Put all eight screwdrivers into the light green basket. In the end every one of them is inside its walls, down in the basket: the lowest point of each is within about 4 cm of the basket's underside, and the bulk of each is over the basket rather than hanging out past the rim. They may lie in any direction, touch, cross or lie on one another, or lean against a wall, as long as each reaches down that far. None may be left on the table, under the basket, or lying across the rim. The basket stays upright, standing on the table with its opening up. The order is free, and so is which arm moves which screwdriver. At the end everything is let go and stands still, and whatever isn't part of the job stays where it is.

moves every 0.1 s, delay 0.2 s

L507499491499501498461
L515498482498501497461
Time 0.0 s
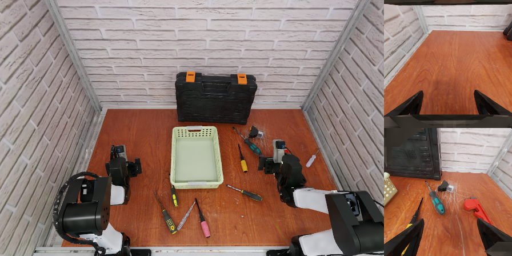C551 R586699380500540592600493503091 L426711378482547586598502519092

L523497472494503492479
L526496467491503487500
L525499465486503483500
L527509462480503480500
R497501507494499498469 L529517458475504479500
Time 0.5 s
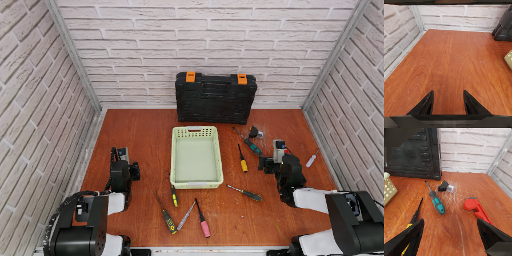C551 R586699380500540592600493503091 L433706372488549586599496515053

R494502513488497495469 L530516458472503479500
R492501518482495493484 L531509458472502481500
R492501517478494492500 L532506458472501482500
R492509510474492491500 L532506454471500484500
R491516505470491491500 L530507452470498486500
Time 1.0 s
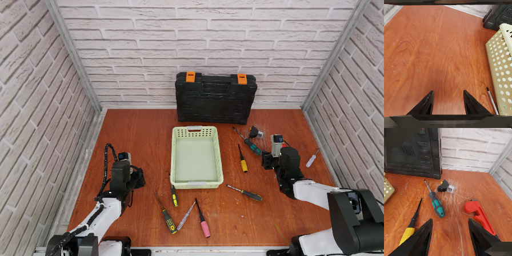C551 R585697385500548588599490505061 L443707360506568573596477514053

R491520502469490491500 L529505451469496489500
R491518501469490491500 L527503452469495491500
R490516499469489492500 L526501452470493494500
R490514499469489492500 L524502451470491497500
R490513498469488493500 L522503450470490501500
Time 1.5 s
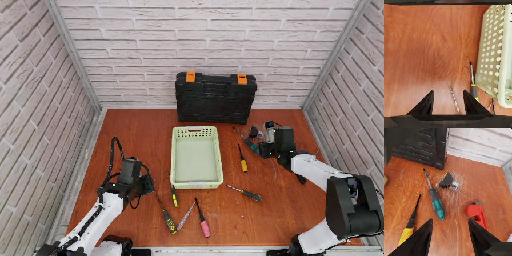C551 R583698392500572570597483518061 L456707346518586548592469522053

R490513496469488494500 L520501451471488504500
R490513494469488495500 L516500453474487508500
R490513493468488495500 L515499454475486511500
R490512492468488496500 L512499456479485513500
R490511491469488497500 L510499459481485514500
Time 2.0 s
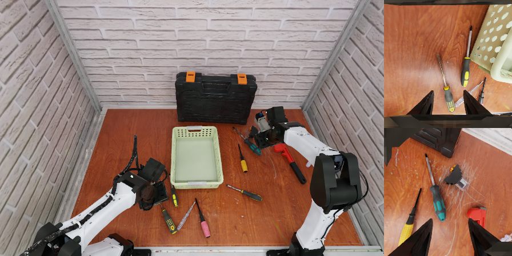C551 R580701399500590544593484534061 L470707330517597519591477534053

R491510484475490498500 L501498470487487512500
R492509483475491498500 L499498475491488510500
R491509484475491498500 L498498478494491509500
R491507491478492499500 L499498479495493508500
R492512486481493500500 L498500484496495507500
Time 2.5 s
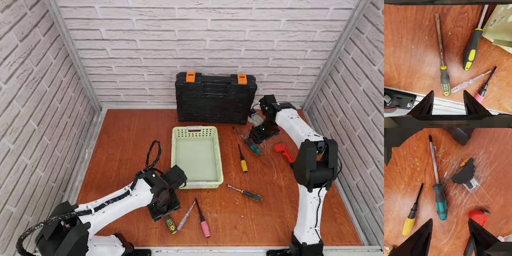C551 R578703403500599516588492547061 L478708318507600503589492546053

R494514480483495500500 L495503488497495507500
R494513482486496500500 L494504490498496506500
R493510488490496500500 L493504492498497506500
R493510490492497501500 L491506494499497506500
R494510491494497501500 L490509495498498506500
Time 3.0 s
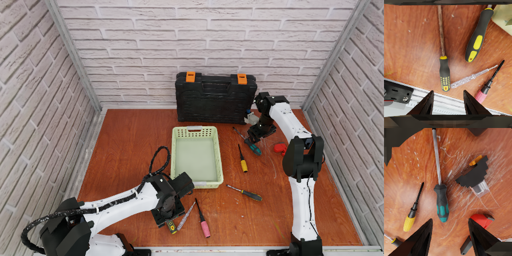C551 R577707403501600504586497551061 L481709315505600501587495548053

R494510492495498501500 L489511495498498506500
R494512492495498501500 L489511495498499506500
R494512491495498501500 L489507495499499505500
R494511491495498501500 L489504496499499505500
R494508493496498501500 L489502496499499505500
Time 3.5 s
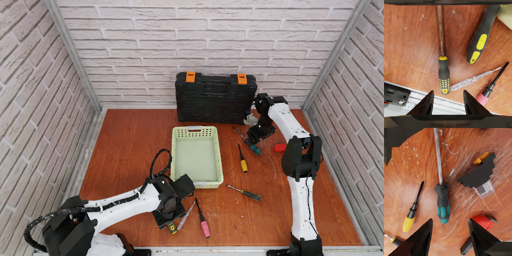C551 R577709402501600501585498552061 L481712314505600500587496549053

R494506494496498501500 L489502495499499505500
R494506493496498501500 L488502495498499506500
R494506493496498501500 L488502495498499506500
R495506494497498501500 L489501495498499506500
R497505495497499500500 L490501495498499505500
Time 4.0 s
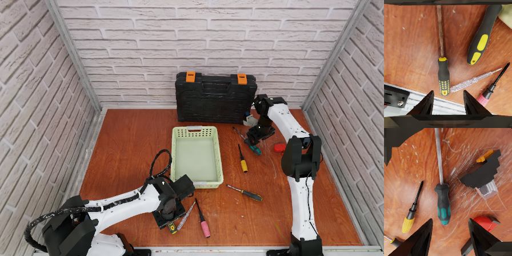C551 R576710402501600501585499553061 L481712314505600501587496550053

R499504496 L493501496499500504500
R500502497 L496501497
R501500498 L498501498
R501498499
R501498499
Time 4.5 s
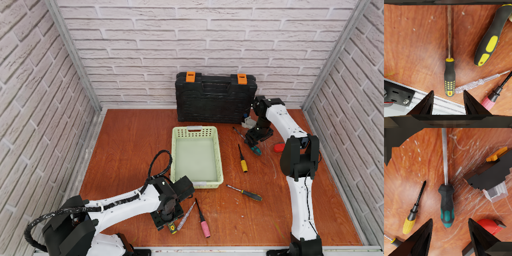C551 R575712401500600498584501554061 L478712313500600500587500550053

R501498500
R501497500
R501497500
R500498501
R500498501
R500498501
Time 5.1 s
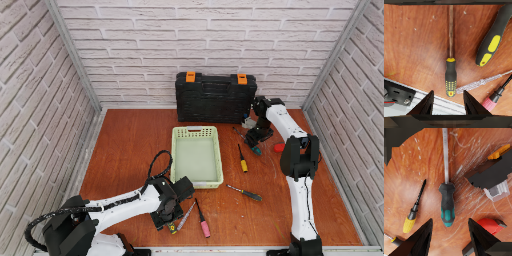C551 R575712400500600497584501554061 L478713313500600500587501550053

R500498501
R500498501
R500498501
R500498501
R500498501
R500498501
R500498501 L501502502
R500498501 L501505503
R500498501 L501507504
R500498501 L501508505
R500498501 L502508506
R500498501 L502508508
R501498501 L502506508
R501498501 L502506507
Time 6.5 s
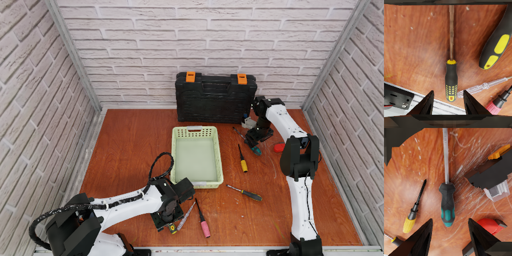C551 R575712400500600497584501554061 L478715313499600499587502550053

R500498501 L502507506
R500498501 L501509505
R500498501 L501509505
R500498501 L501509506
R500498501 L502505506
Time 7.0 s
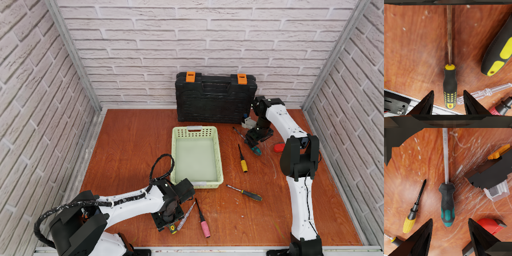C551 R575712400501600497584501554061 L478719314499600499587502549053

L501506506
L501506505
L500509504
L501507504
L500500500500500500500
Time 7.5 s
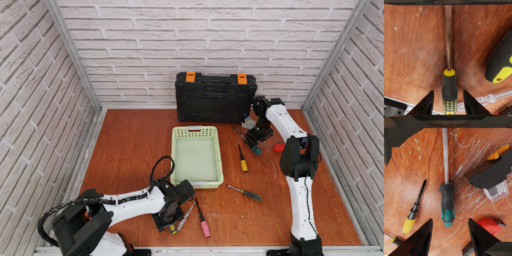C551 R575712401501600498584501554061 L478721314499600499587501549053

hold
L500499500
L499498500
L499497500
L499497500
R499507498 L499497500500500500460
R498514496500499500500 L499497500500500500460
R498520496 L499497500500500500466
R498524497 L499498500500500500476
R498523500 L500485501501500499476
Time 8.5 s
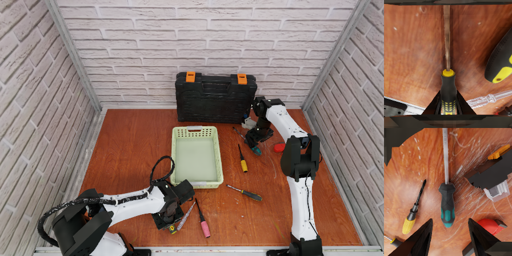C551 R575714400501600497584501554061 L478721314499600499587502549025

R498521500 L501473502501500498476
R499518500 L503460505503501497490
R499518499 L505454507504502497490
R499514498 L503454510503504500490
R499511498 L501456513502506503490
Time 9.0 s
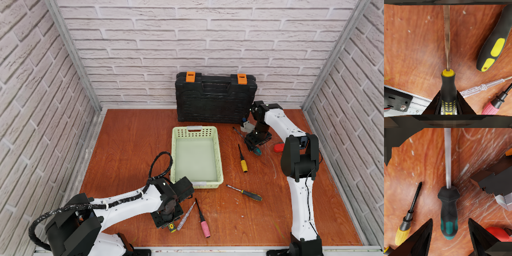C551 R575719400501600498584501554061 L478714315501600501587499549025

R500510497 L502460519502508504490
R500510496 L503464525502509506490
R500510495 L503472531502509507490
R500510495 L505476535502510507490
R500509495 L506480538502510507490
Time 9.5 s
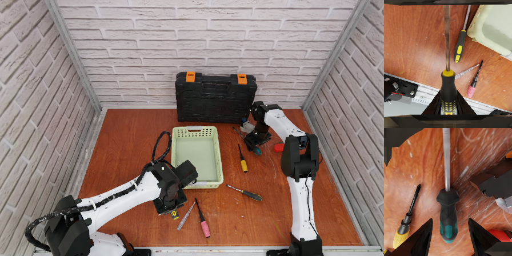C551 R575720400500600499584500554061 L482695323500600505591498542025

R499506497 L507482541501510507490
R499505499 L509484542501511508490
R499503500 L509484543501511508490
R500503499 L508485542500511508490
R501503499 L507485542499511509490
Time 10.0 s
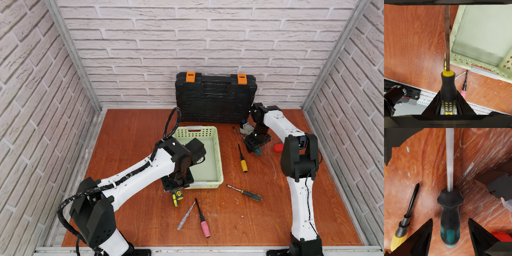C551 R575721399501600498584501554061 L487689337494600507594503534025

R501503499 L506490543498510510490
R500503499 L506495542497511511490
R501503499 L504509538496511511490
R501503499 L502520534495511512490
R501503499 L499532526494510512490
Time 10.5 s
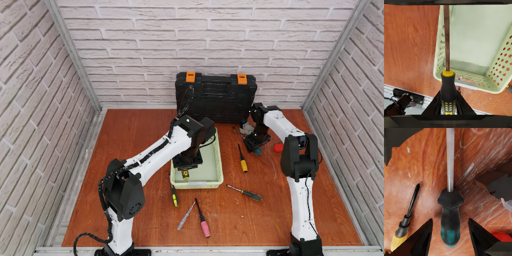C551 R575721400501600498584501555061 L493684354486599508597512522025

R501503499 L499538523494510511490
R501502499 L498540517494509510490
R500502499 L499539516496509508490
R500502500 L500536515498507506490
R500502500 L500534513499505504490
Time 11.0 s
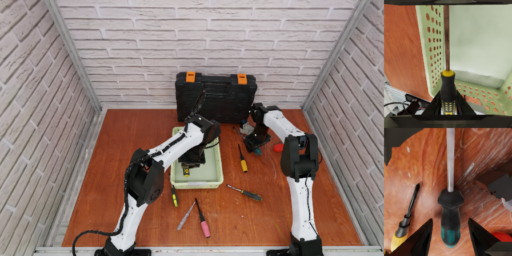C551 R575721399501600498584501555061 L494698361472596500596527508025

R500502500 L499526510499503503490
L499526508499502503490
L499524508499502503490
L498522507
L498522505
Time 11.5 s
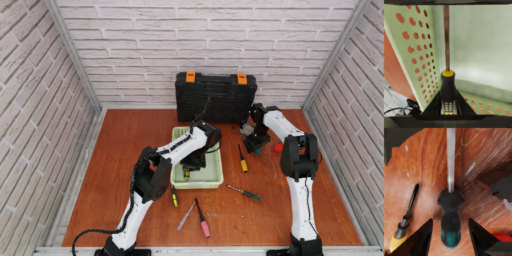C551 R575722399501600497584501555061 L494706363469595499595531502025

L498520505
L498519505
L499517505
L498517505
L498518505
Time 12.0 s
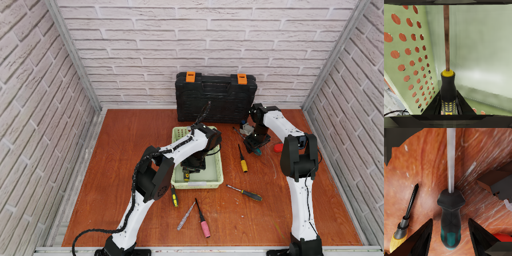C551 R575722399501600497584501555061 L494711364468595498595532501025

L498518504
L498516505
L498513505
L498511504
L498510504
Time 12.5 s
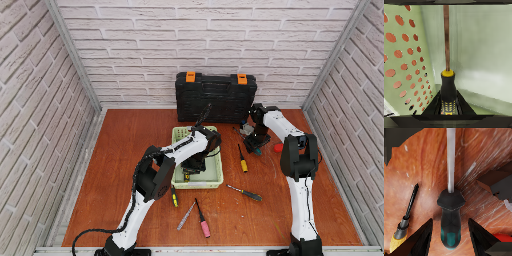C551 R575722399501600497584501555061 L494714364468595499595532501025

L497510504
L497509503
L497506502
L498502502
hold
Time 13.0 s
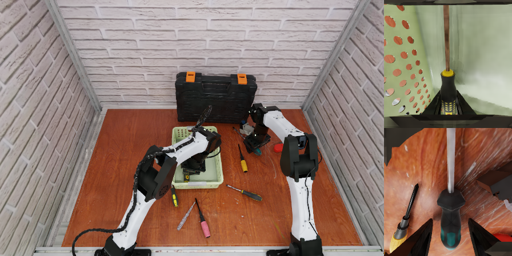C551 R575722399501600497584501555061 L494716364467594498594533501025

hold
hold
hold
R500500500500500500460 L501499500499500500514
R500500500500500500460 L501499500499500500511
R500500500500500501460 L501499500500500500510
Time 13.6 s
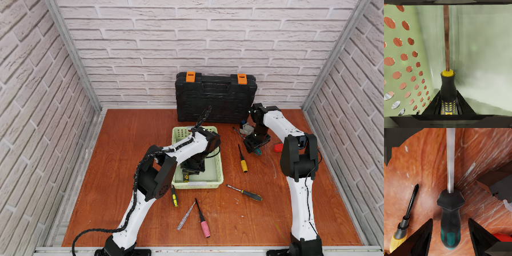C551 R575722399501600498584501555051 L493717365466594499594534501025

R500500500500499500470 L500498500
R500500500500500500470 L500498500
R500500500500500500470 L500498500
L500498500
L500498500
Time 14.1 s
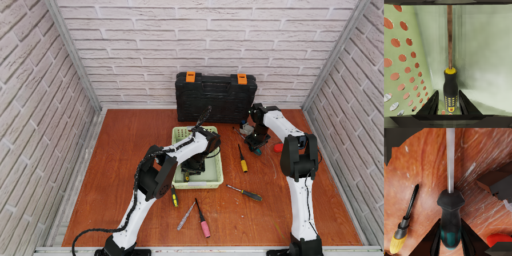C551 R575722399501600498584501555031 L494717365466594498594534501035

R500488500 L503487500
R500476500501500501490 L505476500501499499500
R497462498503500501490 L508465498503499497516
R494454494503500501490 L509462494503499497515
R486449488504502502490 L510458487504497495508
R478440487506503503490 L514452484506496491500
R469438485507504505490 L517451476508495488500
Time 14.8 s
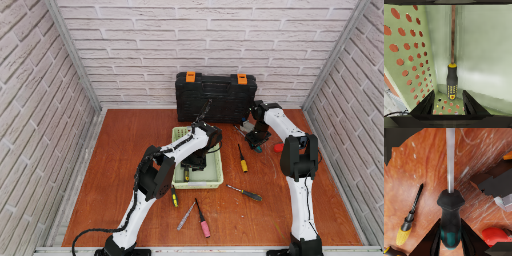C551 R574716400500600498584501555031 L495708366468595500595532503050

R465442483507505506490 L519453470508494486500
R463450480506506506490 L519463463506494486500
R463456479505507507490 L519475458504493487500
R461461477503508507490 L519488456502493487500
R461466475502508507490 L521494456503492486500
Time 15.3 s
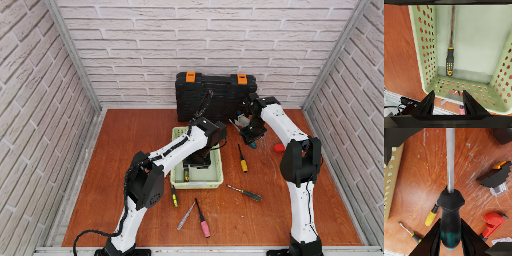C551 R563702396497600505585500553031 L499693358478597508597522509050

R460470474501508507490 L521498457503492485500
R460470474501508507490 L522499458503492484500
R460470474501508508490 L522501459501492484500
R460470474501508508490 L522504459500492485500
R460470475501509508490 L521506459499492486500
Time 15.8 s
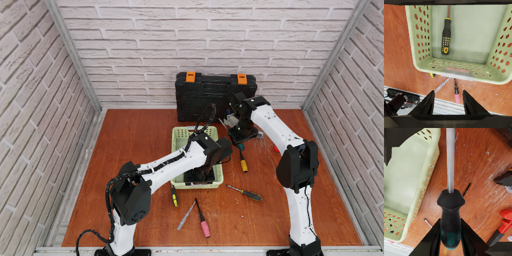C551 R545695388492600506588504548031 L503692339487599508598512515050

R459471476500509508490 L520508458498492487500
R458472477500508508490 L520509458497491488500
R458476478500508507490 L520510458497491488500
R459487477497508506490 L519512460496492490500
R460497477495509505490 L517514461496492491500
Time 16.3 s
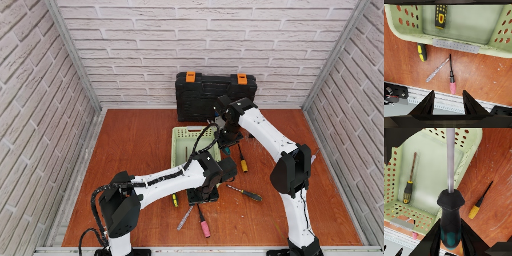C551 R531690381487599506590509543031 L507696325494600505598505521050

R462509479494509504490 L515516468496493492500
R464518481493509503490 L513518472497494493500
R467525484493508503490 L511518481498496495500
R469529487494508503490 L511518487498497495500
R475533490495507503490 L509518492498498496500
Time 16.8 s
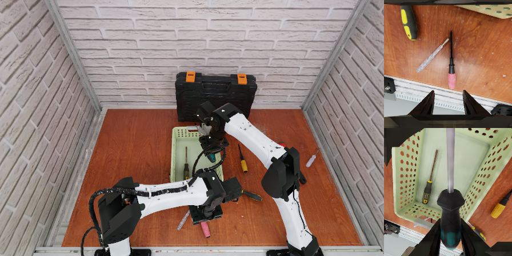C551 R515693372484599501592514536031 L510705312496600501596504527050

R479537492495507502490 L507521493498498497500
R483535494495506502490 L506517493498499497500
R485531497497505502490 L505512493498499497500
R489520498498503502490 L506507494498500497500
R491517497499502502490 L505505494
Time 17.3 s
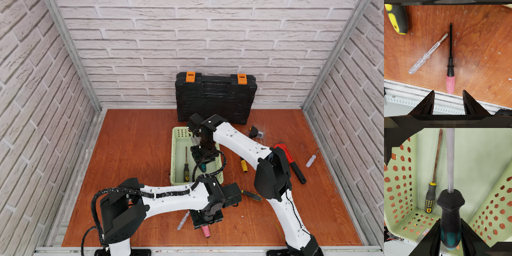C551 R508707370485599495594516530031 L511709312498600501596502529050

R492515497499502502490 L504505493
R494514496 L503505493
R494514496498501501490 L502504494
R495512496 L502503495
R495512495 L501501497
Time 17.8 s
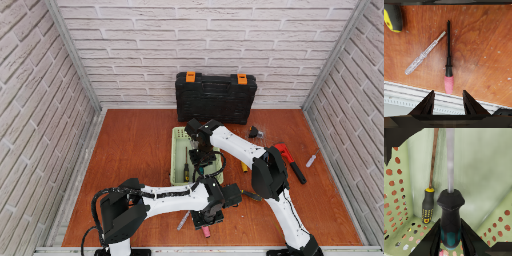C551 R507712370484599495595517528031 L512710311499600500596501529050

R496510494
R496510494
R496510495
R496511495
R497509495
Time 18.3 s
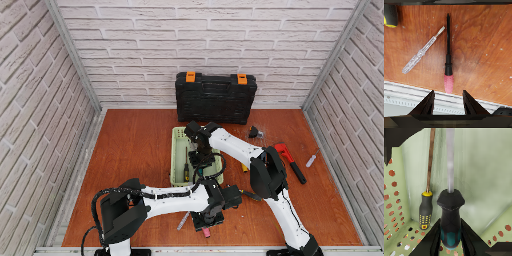C551 R506715370484599495594517528031 L512711310500600499596500529050

R497506495
R497504495
R497503495
R497503494
R497503494
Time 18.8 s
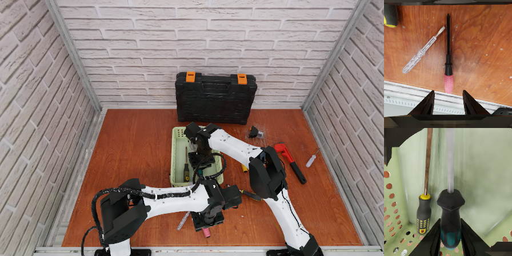C551 R506717370484599495594517528031 L512711310500600499596500529050

R498502495
R499500497
hold
hold
R500498500
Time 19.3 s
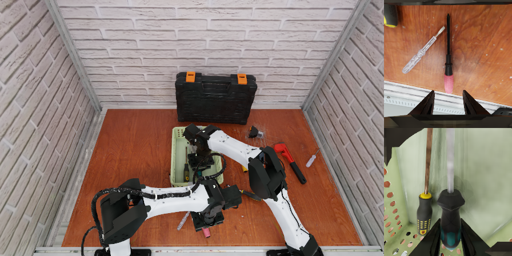C551 R505718369484598493595518527031 L512711310500600499596500529050

R500498500
R500498500
R500498500
R500497501
R500497501
R500497501
R500497501
R500497501
R500497501
R500497501
R500497501
R500497501
R500497501
R500498501
R500498501500500499514 L501508500
R500498501500500499514 L501515499
R499498501500500500512 L503515500
L506516501
R502504498 L508517502
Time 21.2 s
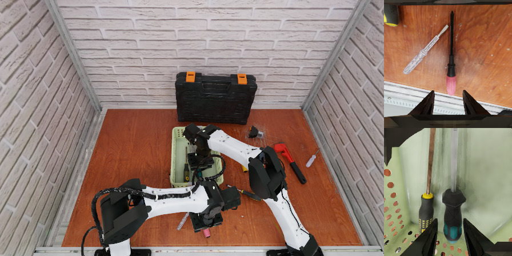C551 R505717369483598494594518527044 L511712309498600498596502529050

R502504498 L506519502
R502504498 L506518502
R502504499 L507515503
R501504499 L507514503
R501503499 L506515502
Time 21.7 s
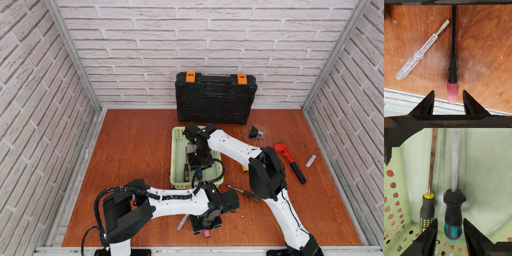C551 R505717369483598494594518527044 L511717309499600498596502529050

R501503499 L505515502
R501503499 L505512502
R501503499 L505509502
R501503499 L505507502
R501503499 L504506502
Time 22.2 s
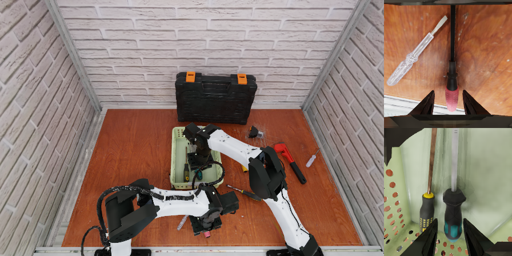C551 R505717369483598494594518527044 L511720309499600499596501529050

R501503499 L504506502
R501503499 L503506502
R501503499 L503505502
R500502500 L502503501
L502502501
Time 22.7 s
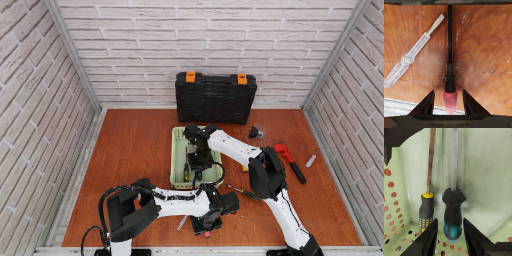C551 R505717369483598493595518527044 L512721309500600499596501529050

L502502501
L502501501
R501489501 L502502501
R502477502 L502501501
R503463503501499500509 L502502501
R505453504502498501509 L502502501
R510452501502495499505 L502501501501500500460
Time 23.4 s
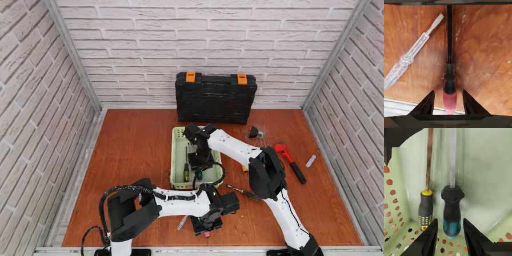C551 R505714369484598493595518527047 L512721309500600499596501529050

R516453497501492498500 L502501501501500500460
R522453496502489497500 L498501500500500501468
R527454494503487497500 L496501499499500502479
R534459492503486496500 L497489499499500502479
R539458491505485497500 L497477499499500502479
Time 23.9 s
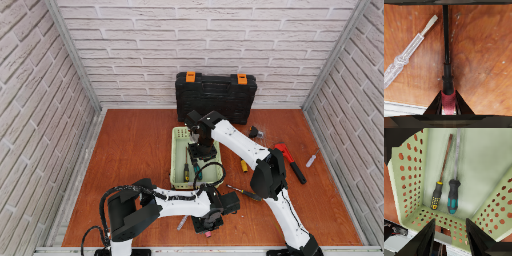C551 R508699369484599493592517535052 L513721310501600500596499529022

R543460491506484499500 L497463500
R547466490507483500500 L499451501
R547478491507483500500 L498444502
R544487493507483500500 L495440503
R540491496508482501500 L493439505
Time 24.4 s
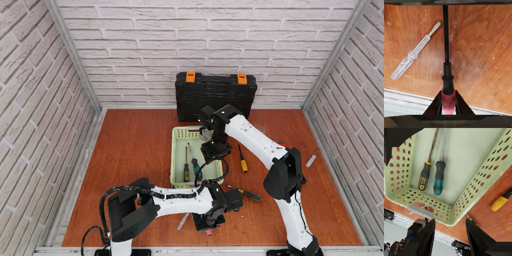C551 R523692365490599491587513548052 L514715310498600499596502529022

R538492497509482501500 L491441506
R538492497509482501500 L488443511
R539492497510482501500 L485445516
R539493496509482501500 L482451524500503500490
R539494494509481501500 L481457528501506501490
